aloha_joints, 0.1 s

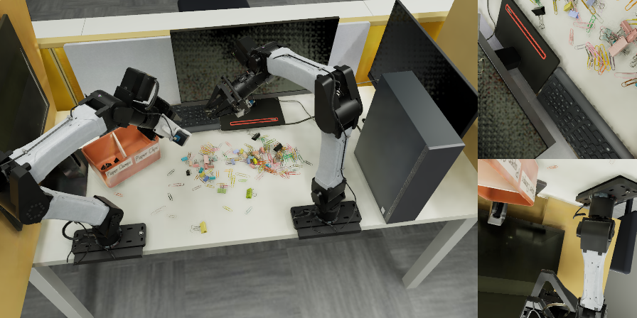R joints 30 96 85 -58 -59 101, 237 -7 247, -27 83 -49, -90 -40 -19, 31. L joints -42 59 59 -46 5 97, 208 98 240, 45 -54 -71, -43 57 -70, 32. Camera -559 16 977, 64 -8 -76, -12 -99 0
[-0.741, 1.028, 1.033, -0.805, 0.092, 1.695, 0.34, 0.523, 1.678, 1.477, -1.019, -1.025, 1.754, 0.33]

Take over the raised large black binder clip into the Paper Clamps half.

[-0.868, 1.092, 1.096, -0.647, 0.082, 1.882, 0.33, 0.523, 1.678, 1.477, -1.020, -1.025, 1.754, 0.21]
